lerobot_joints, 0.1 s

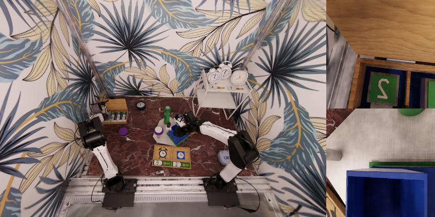R joints 30 98 63 -27 -21 4, 319 -58 78, 19 52 -83, 53 -77 -35, 51. L joints 24 123 81 -9 7 12, 499 512 29, 61 15 -78, 18 -98 -5, 34. Camera -94 68 887, 62 -3 -79, -1 -100 3
{"right_j1.pos": 29.8, "right_j2.pos": 98.3, "right_j3.pos": 62.6, "right_j4.pos": -26.6, "right_j5.pos": -20.7, "right_j6.pos": 4.4, "right_grip.pos": 56, "left_j1.pos": 24.5, "left_j2.pos": 123.5, "left_j3.pos": 81.3, "left_j4.pos": -8.5, "left_j5.pos": 6.8, "left_j6.pos": 12.2, "left_grip.pos": 38}

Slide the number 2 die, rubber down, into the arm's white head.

{"right_j1.pos": 30.1, "right_j2.pos": 97.6, "right_j3.pos": 61.3, "right_j4.pos": -25.7, "right_j5.pos": -19.9, "right_j6.pos": 4.8, "right_grip.pos": 41, "left_j1.pos": 24.5, "left_j2.pos": 123.7, "left_j3.pos": 81.5, "left_j4.pos": -9.0, "left_j5.pos": 6.6, "left_j6.pos": 12.3, "left_grip.pos": 5}
